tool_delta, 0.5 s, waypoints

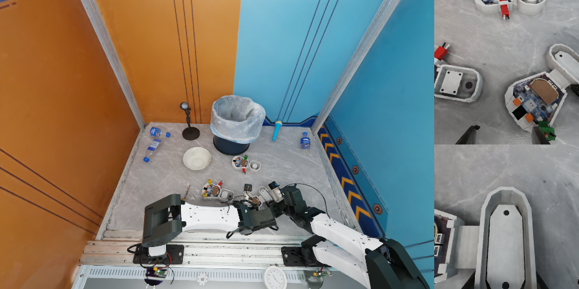R 272 843 342, -29 77 56, 88 -2 48, 42. L 125 766 297, 11 72 68, 99 -1 -16, 49. Camera 865, 1 77 64, 100 -1 0

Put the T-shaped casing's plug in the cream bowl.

R504494514505508497458 L488523490502494504499
